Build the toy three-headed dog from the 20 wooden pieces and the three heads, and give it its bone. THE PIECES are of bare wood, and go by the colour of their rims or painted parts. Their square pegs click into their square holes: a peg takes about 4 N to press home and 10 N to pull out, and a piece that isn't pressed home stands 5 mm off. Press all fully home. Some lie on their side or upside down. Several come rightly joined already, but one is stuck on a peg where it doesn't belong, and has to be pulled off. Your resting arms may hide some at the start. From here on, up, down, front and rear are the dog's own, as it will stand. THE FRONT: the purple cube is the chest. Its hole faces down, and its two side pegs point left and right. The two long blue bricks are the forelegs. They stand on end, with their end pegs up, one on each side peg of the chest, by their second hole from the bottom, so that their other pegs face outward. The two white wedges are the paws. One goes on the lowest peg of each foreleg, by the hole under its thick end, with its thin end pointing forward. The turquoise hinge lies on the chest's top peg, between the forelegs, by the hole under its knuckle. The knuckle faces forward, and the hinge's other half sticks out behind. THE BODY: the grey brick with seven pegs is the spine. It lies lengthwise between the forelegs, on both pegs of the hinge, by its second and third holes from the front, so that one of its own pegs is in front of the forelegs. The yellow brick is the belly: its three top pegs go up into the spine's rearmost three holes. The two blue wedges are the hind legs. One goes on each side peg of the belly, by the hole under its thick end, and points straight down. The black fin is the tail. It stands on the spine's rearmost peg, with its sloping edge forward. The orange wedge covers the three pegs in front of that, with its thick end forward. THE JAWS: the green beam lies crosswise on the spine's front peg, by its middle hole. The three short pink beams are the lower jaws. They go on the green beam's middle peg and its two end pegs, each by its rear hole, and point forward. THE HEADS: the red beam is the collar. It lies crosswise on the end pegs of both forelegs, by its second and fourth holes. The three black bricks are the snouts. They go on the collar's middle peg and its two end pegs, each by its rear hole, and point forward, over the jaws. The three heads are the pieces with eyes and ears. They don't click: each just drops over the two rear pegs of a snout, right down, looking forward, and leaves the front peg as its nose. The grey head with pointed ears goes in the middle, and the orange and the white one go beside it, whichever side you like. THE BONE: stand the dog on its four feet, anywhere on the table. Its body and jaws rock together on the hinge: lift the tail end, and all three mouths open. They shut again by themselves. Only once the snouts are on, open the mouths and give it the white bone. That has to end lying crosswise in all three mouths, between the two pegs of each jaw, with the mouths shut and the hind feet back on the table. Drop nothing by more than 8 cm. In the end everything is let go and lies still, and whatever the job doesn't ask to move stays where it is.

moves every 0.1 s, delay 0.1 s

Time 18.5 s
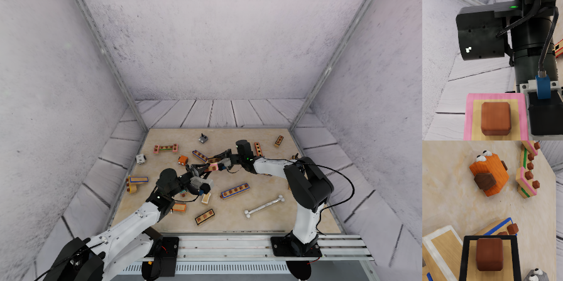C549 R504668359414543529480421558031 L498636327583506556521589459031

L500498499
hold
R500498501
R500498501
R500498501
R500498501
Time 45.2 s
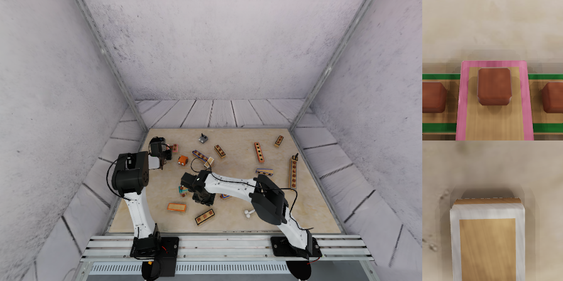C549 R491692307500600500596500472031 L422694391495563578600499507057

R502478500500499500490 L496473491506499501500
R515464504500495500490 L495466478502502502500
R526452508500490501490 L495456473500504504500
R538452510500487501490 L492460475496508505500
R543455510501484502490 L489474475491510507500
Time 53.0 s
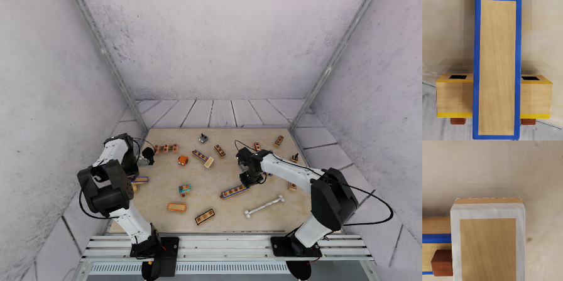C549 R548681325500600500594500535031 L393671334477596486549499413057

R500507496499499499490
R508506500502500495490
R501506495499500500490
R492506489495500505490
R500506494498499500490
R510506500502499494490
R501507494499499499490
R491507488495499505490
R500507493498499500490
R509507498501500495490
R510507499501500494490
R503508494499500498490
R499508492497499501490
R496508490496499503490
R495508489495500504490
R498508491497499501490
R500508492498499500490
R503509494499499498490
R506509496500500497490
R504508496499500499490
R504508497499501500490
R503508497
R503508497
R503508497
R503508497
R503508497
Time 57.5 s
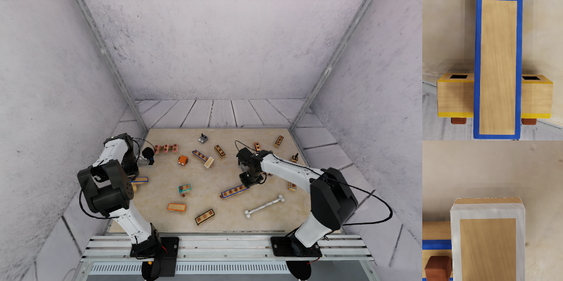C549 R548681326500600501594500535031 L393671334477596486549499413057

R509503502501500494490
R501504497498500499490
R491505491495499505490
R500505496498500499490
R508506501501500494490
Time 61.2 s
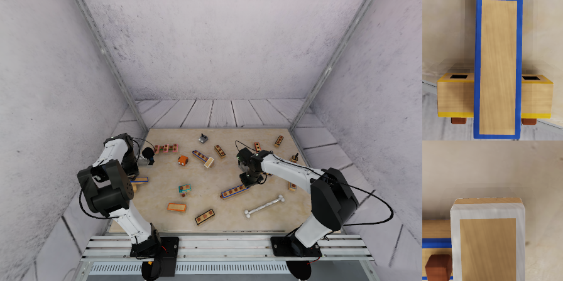C549 R548681326500600501594500535031 L393671334477596486549499413057

R498493497
R498493498
R498494498
R498496498
R498497499
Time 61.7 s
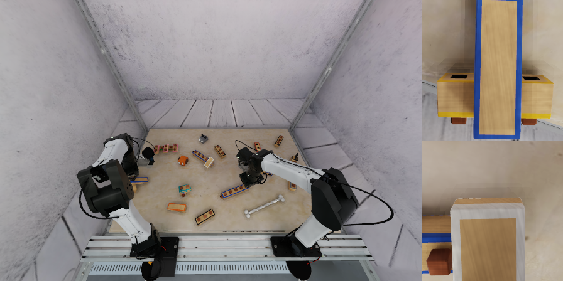C549 R549680325500600500594500535031 L393671334477596486549499413057

R498497500
R499497501
R499498501
hold
hold
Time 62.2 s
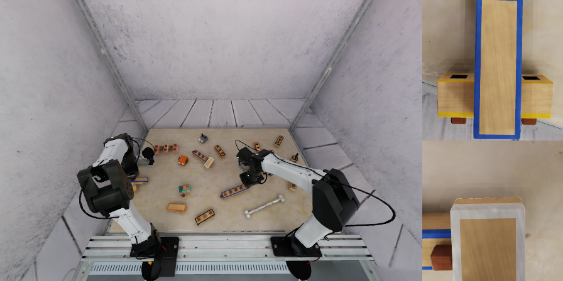C549 R548680325500600500594500535031 L393671334477596486549499413057

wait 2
R504505502
R507510504500501498490
R503512501498501500490
R498513497497500502490
R505513500499500498490
R513513504501500493490
R506513499498500498490
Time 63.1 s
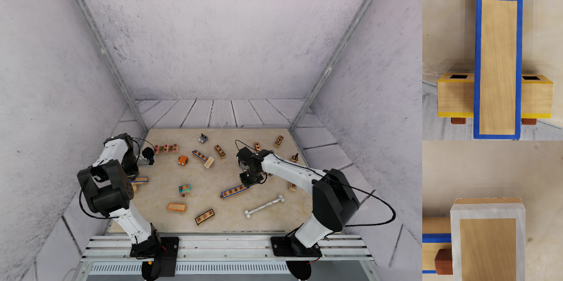C549 R548680326499600501594501535031 L393671334477596486549499413057

R496513493494500504490
R503513497497500500490
R514513503501500493490
R508513499498500497490
R498512493495500503490
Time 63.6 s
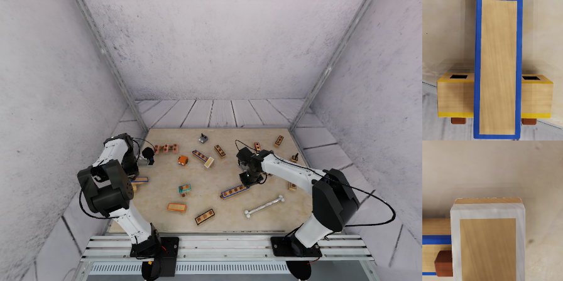C549 R548680326499600502594501535031 L393671334477596486549499413057

R504512497497500499490
R513512503501500493490
R515512504501500492490
R507512499498500497490
R499513494495500502490
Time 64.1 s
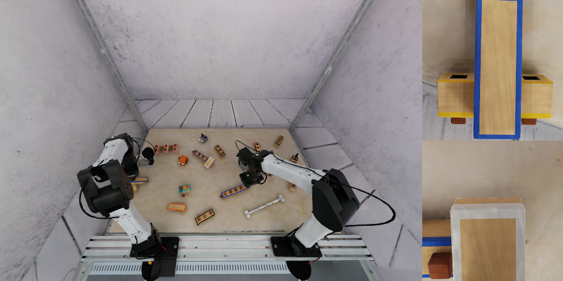C549 R548680326500600503594499535031 L393671334477596486549499413057

R496513492494500504490
R501513495496500501490
R506513498498500498490
R510512501499500495490
R511512502500500495490
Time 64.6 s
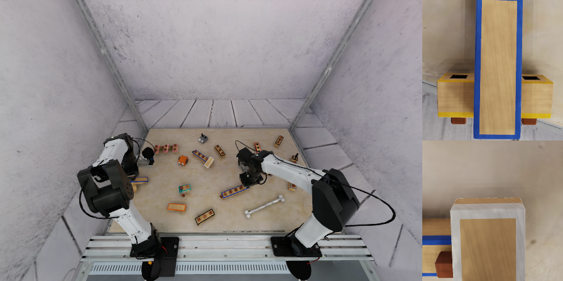C549 R547681325498600501594502535031 L393671334477596486549499413057

R507511500500500496490
R503511499499500498490
R501511498499500500490
R502510498
R503510498
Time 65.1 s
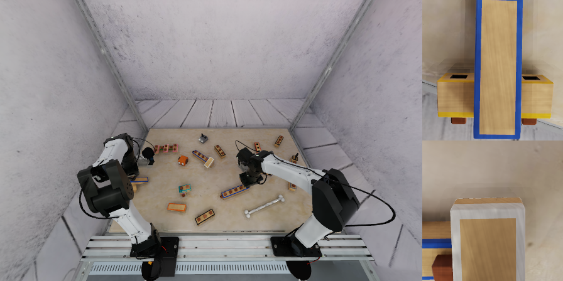C549 R548681326498600502594501535031 L393671334477596486549499413057

R503509498
R503509498
R503509498
R503508497
R503508497
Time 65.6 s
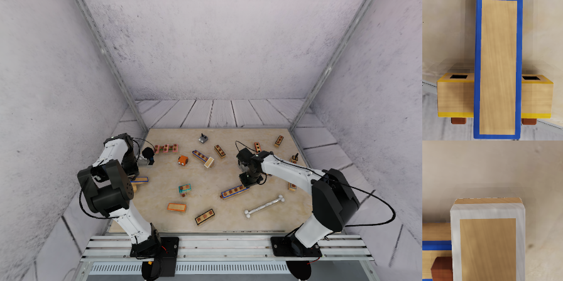C549 R548681326498600503594501535031 L393671334477596486549499413057

R503508497
R503508497
R503508497497500498490
R503508496497500498490
R503508497497500498490
R503508497498500498490
R503508497498500498490
R502508497498500498490
R502501496497500498490
R503495495497500498490
R502494497497500499490
R502493497
R502493497
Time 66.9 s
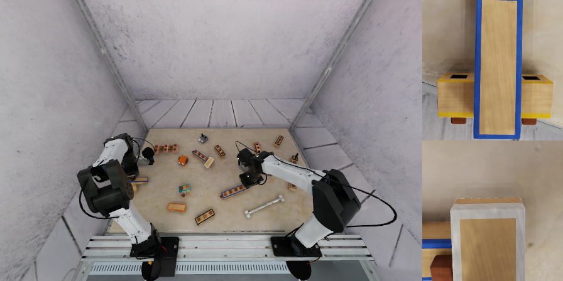C549 R548681325498600502594501535031 L393671334477596486549499413057

R500493500
R499493502
R499493502
R499493503
R499494502
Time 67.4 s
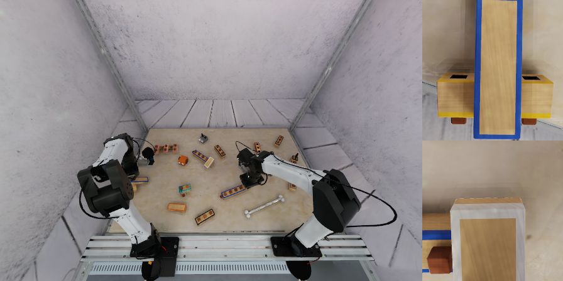C549 R548681325499600501594500535031 L393671334477596486549499413057

R500497501
hold
hold
hold
hold
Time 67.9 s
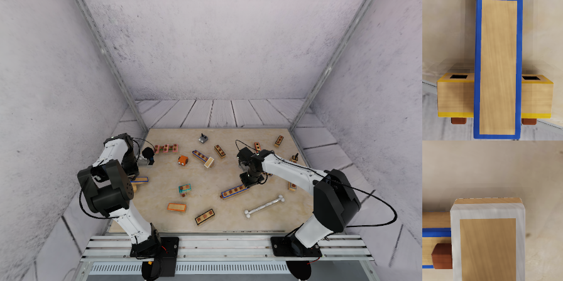C549 R548679325499600501594500535031 L393671334477596486549499413057

hold
R502504502500500499490
R505507503
R506509504500501498490
R505508503
R500508501
R497508498
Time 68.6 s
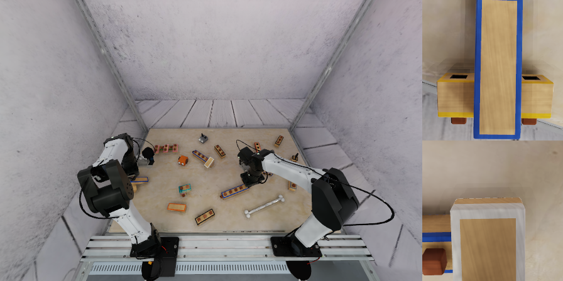C549 R550681326500600500594500534031 L393671334477596486549499413057

R497508498
R498508498
R500508497
R500508497
R500508497
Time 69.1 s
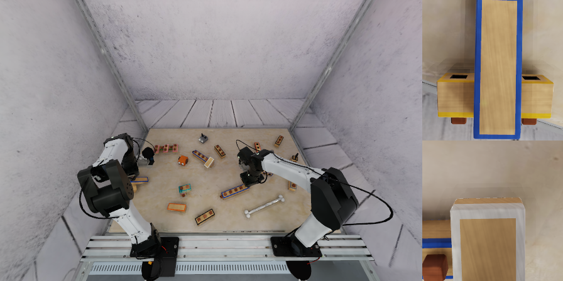C549 R549681326500600500594500534031 L393671334477596486549499413057

R500508497
R500507497
R500507497
R501508496
R501508496
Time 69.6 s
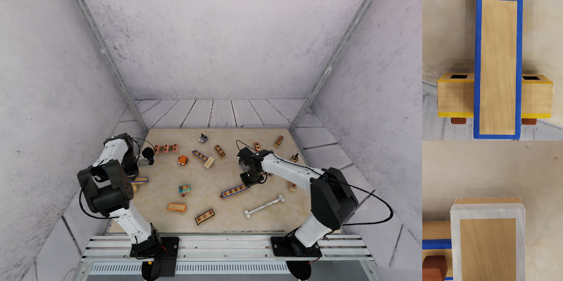C549 R549681326500600501594500533031 L393671334477596486549499413057

R501508496
R501509496
R501509496
R500508496
R499508497500499500490
R499508497
R499508497
R499508497
R499508497
R499508497
R499508497
R499508497
R499508497
R499508497
R499508497
R499508497
R499508497
R499508497
R500501498
R500494499500500500490
R500493499
R500492500
R500492500
R499493501
R499492501
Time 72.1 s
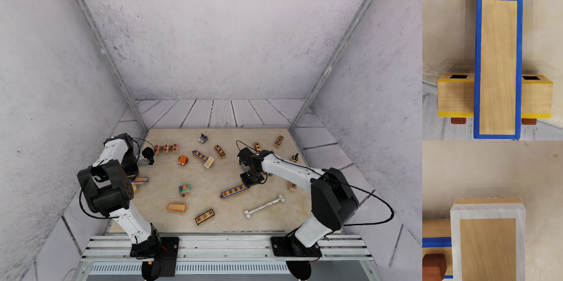C549 R549681326500600500594500533031 L393671334477596486549499413057

R499492501
R499493501
R499495501
R499496500
R499497500
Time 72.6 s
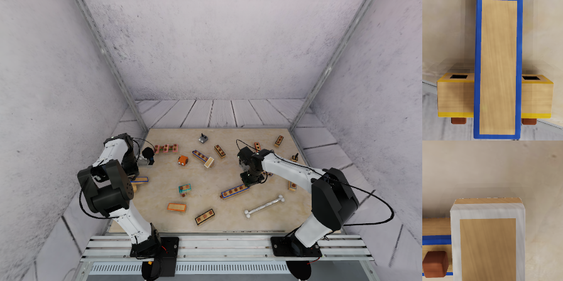C549 R549680326500600500594500533031 L393671334477596486549499413057

R500497500
R499498500
hold
hold
hold
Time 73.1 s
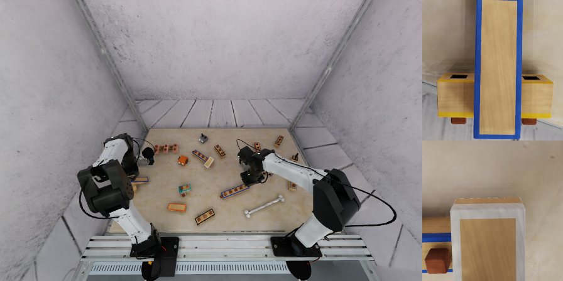C549 R549679326499600501594500534031 L393671334477596486549499413057

R498506498498499500490
R496512496497499500490
R500513499499499498490
R505514502500499495490
R500514498498500499490
R494514493494500503490
R502515497497500498490
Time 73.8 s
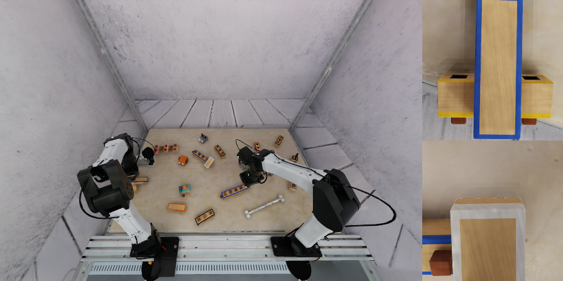C549 R548679326499600502594500534031 L393671334477596486549499413057

R511514503501500493490
R504514498498500497490
R494514492494500503490
R501514497497500499490
R510514503501500493490
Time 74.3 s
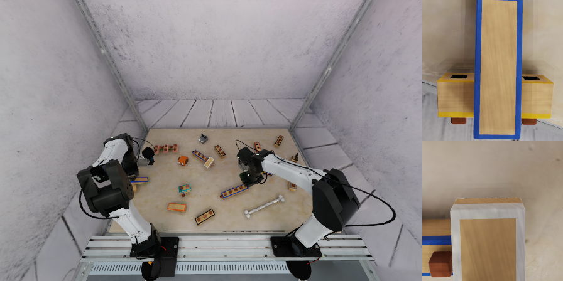C549 R548680326499600502594501535031 L393671334477596486549499413057

R504514499498500497490
R495514493494500503490
R494514491494500504490
R501514496497500499490
R509513501500500494490
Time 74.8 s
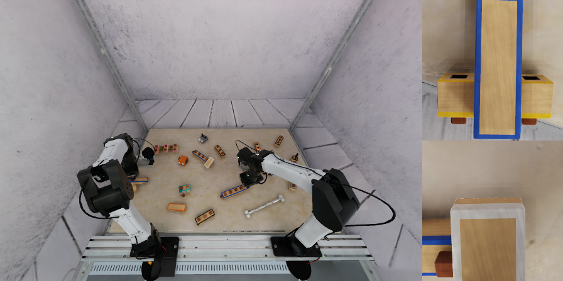C549 R548680325497600501594502535031 L393671334477596486549499413057

R512512504502500492490
R507512501500500495490
R502512498498500498490
R498513495496500501490
R497513495496500501490
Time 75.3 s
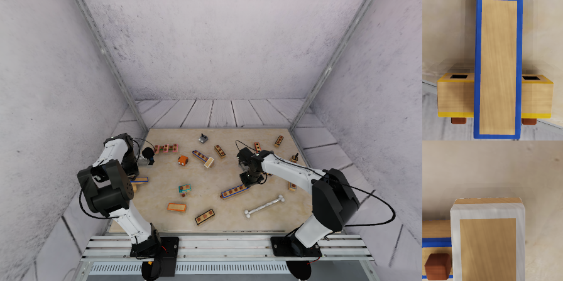C549 R549681326500600502594499535031 L393671334477596486549499413057

R500512497
R503511500499501499490
R505511502
R505511502
R504511500
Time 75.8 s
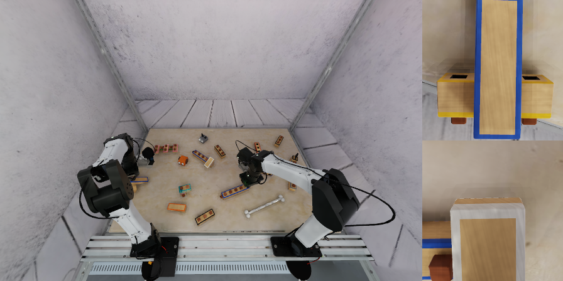C549 R548681326499600502594501535031 L393671334477596486549499413057

R503511499
R503511499
R503511499
R503511499
R503509499
R503508499
R503508499
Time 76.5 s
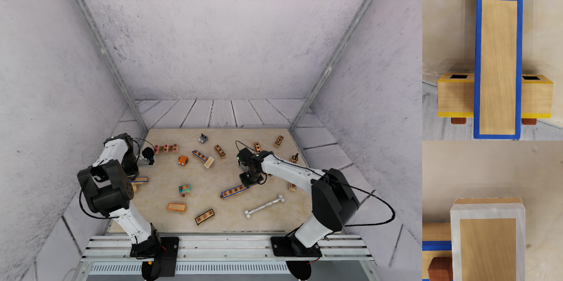C549 R548681326498600502594501534031 L393671334477596486549499413057

R503508499
R503508498
R503508498
R503508498
R503508498
R503508498
R503508498
R503508498
R501498497500500500490
R498489496502500501490
R499489496
R499489498
R500491498
R500493498501500500490
R500493498
R500493498
R500493498
R500493498
R500493498
R500493498
R500493499
R500494501
R499496502
R499498502
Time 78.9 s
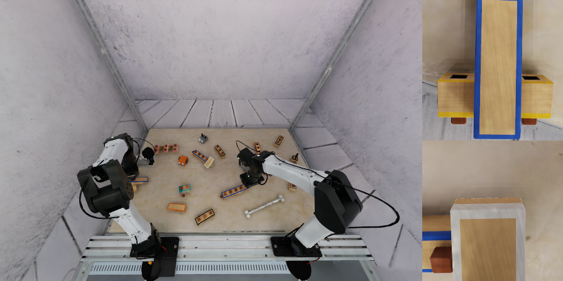C549 R548680325499600502594500534031 L393671334477596486549499413057

R499499502
R498499502
R498499502
R498499502
R499499502
R499499502
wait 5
R500504499499500500490
R500507497497500500490
R501510496496500499490
R501513496495500498490
R502516495494500498490
R502515495494500498490
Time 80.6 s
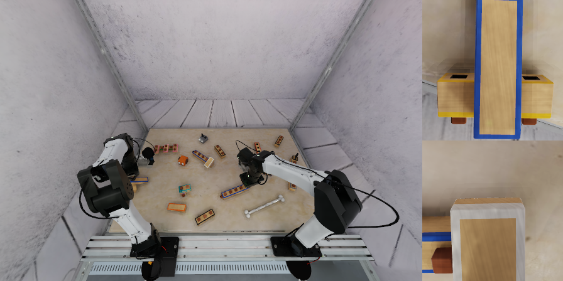C549 R548680325499600502594500534031 L393671334477596486549499413057

R501511496496500499490
R501509497497500499490
R502508500499500500490
R503508503500500501490
R503508503
R502508500
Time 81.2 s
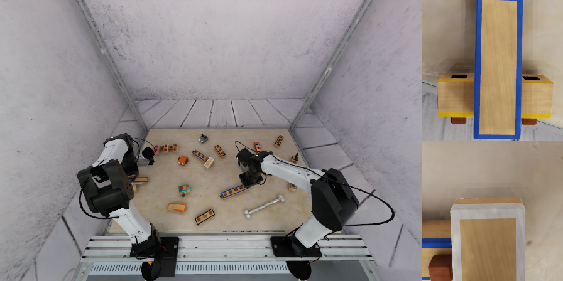C549 R548681325500600502594500534031 L393671334477596486549499413057

R503508499
R503508499
R503508499
R503508498
R503508498
R503508498
R503508498
R503508498
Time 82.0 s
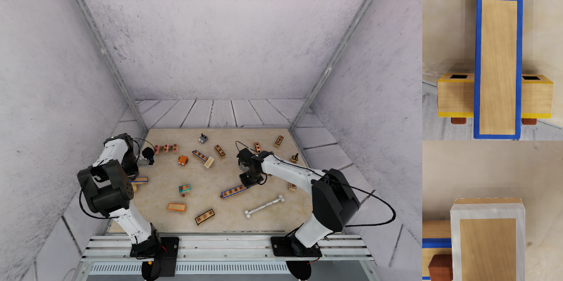C549 R548681326499600502594501535031 L393671334477596486549499413057

R503508498
R503508498
R503508498
R503508498
R503501498499501499490
R504495497
R504494497
R503493498
R503493497
R502493497
R502493497
R502493497
R502493497
R502493498
R500494500
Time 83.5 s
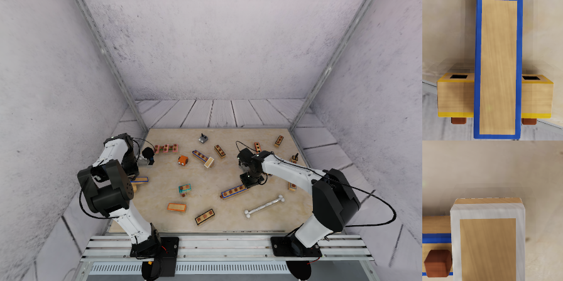C549 R549681325499600501594500534031 L393671334477596486549499413057

R499495501
R499497502
R500499501
hold
hold
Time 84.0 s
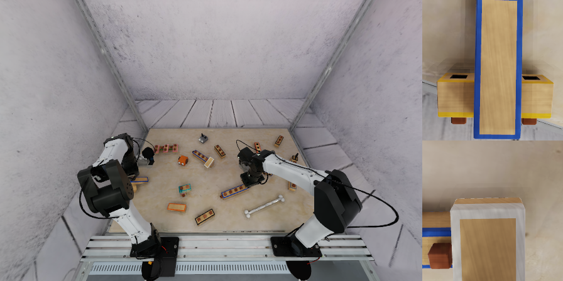C549 R549679325499600501594500534031 L393671334477596486549499413057

hold
R499506499500500499490
R499511498499499498490
R495512495498499500490
R492513494496499503490
R499513497498499499490
R507513501501499494490
R499514495497499499490
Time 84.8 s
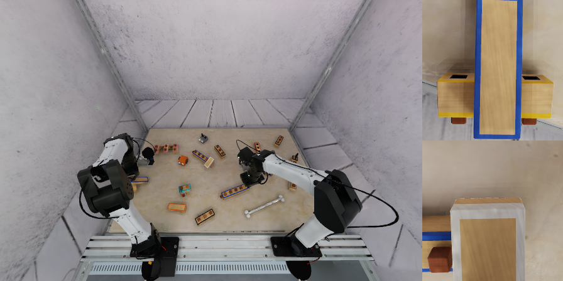C549 R549680326500600503594499534031 L393671334477596486549499413057

R490514489493499505490
R496514493496499500490
R506514500500499494490
R500514495498499498490
R490514489493499505490
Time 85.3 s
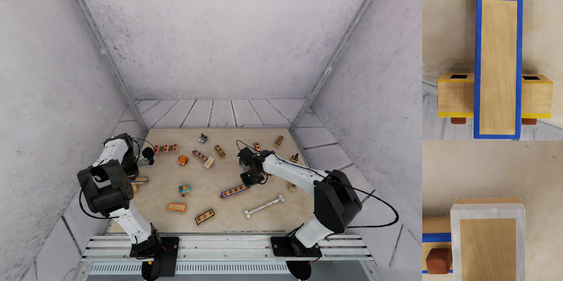C549 R549680326500600503594499534031 L393671334477596486549499413057

R496514493496499501490
R505513499499499495490
R508513501501499493490
R501514496498499498490
R494514491495499502490
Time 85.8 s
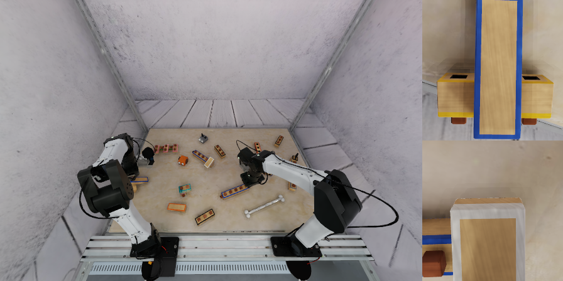C549 R550680326501600504594498534031 L393671334477596486549499413057

R490514488493499505490
R489513489493499505490
R494513492495499502490
R499513495497499499490
R503513497499499496490
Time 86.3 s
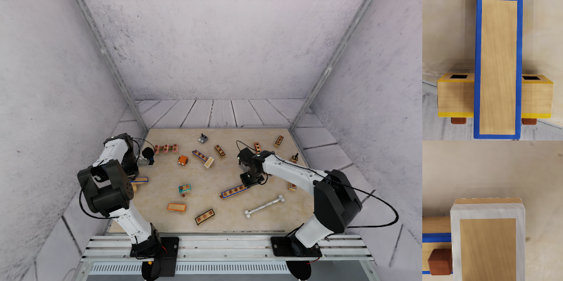C549 R549680325498600502594501534031 L393671334477596486549499413057

R504513498499499495490
R503513499499500498490
R501512499498501500490
R500512498
R499512497
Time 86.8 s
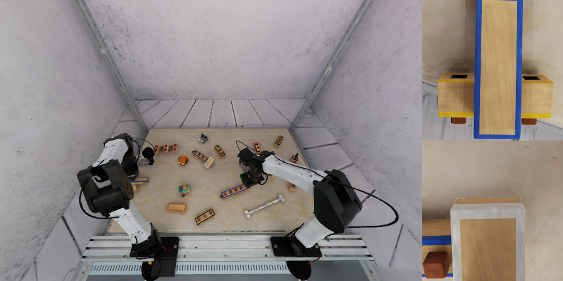C549 R549681326500600503594499534031 L393671334477596486549499413057

R499512496
R499512496
R499510496
R499508497
R499508497
